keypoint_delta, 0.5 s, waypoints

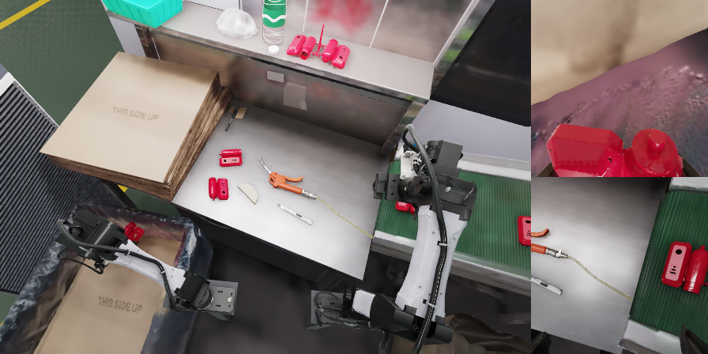R 348 643 351, 6 86 51, 99 0 -11, 91. L -529 1091 360, 6 86 50, -83 -23 50, 73. Camera 962, 1 86 51, 100 -2 0

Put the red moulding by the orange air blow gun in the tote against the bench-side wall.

R500500500496500501504500499 L477559556469541393470514458
